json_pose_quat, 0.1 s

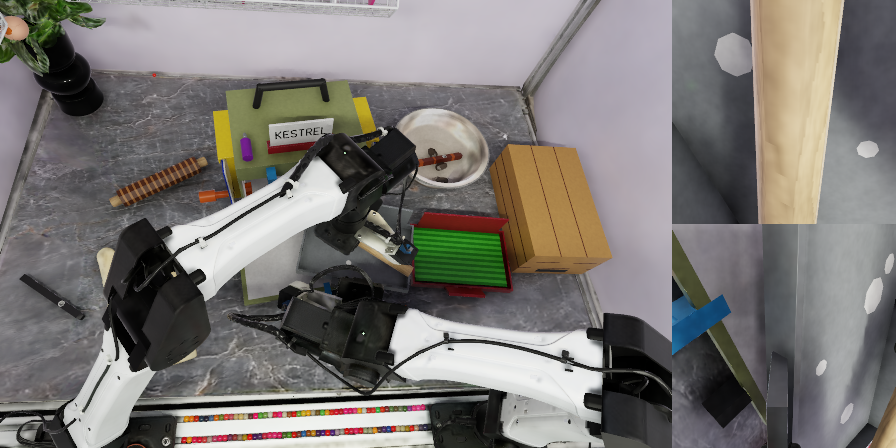R 212 -82 87, 68 -16 -72, 70 -14 70, 6. L 307 -69 109, 16 -10 -98, -80 57 -19, 19. Camera 12 22 734, 44 -10 -89, -5 -99 9
{"right": {"position": [0.212, -0.082, 0.087], "rotation": [0.298, 0.717, 0.586, 0.231], "gripper": 0.006}, "left": {"position": [0.307, -0.069, 0.109], "rotation": [0.048, -0.456, 0.885, -0.082], "gripper": 0.019}}

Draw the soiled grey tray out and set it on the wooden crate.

{"right": {"rotation": [0.298, 0.717, 0.586, 0.232], "gripper": 0.000}, "left": {"position": [0.310, -0.070, 0.100], "rotation": [0.032, -0.423, 0.902, -0.082], "gripper": 0.005}}
